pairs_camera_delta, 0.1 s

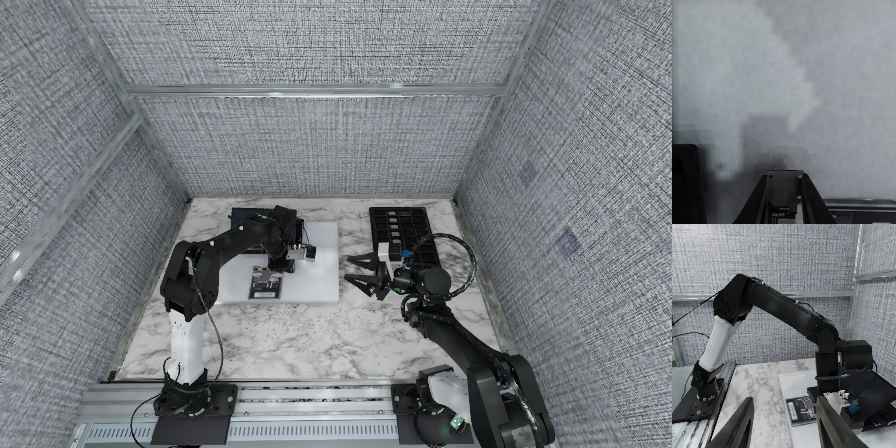R 36 103 682, -97 -23 -2, 16 -75 64, 45. L -150 146 975, 27 60 75, 0 78 -62, 24. Camera 902, 0 -63 -78

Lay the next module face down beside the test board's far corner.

R: position x=+0 y=+0 z=+0 grip=+1 | L: position x=-2 y=+9 z=+15 rotation rx=-1.1 ry=-0.9 rz=+0.2 grip=-5
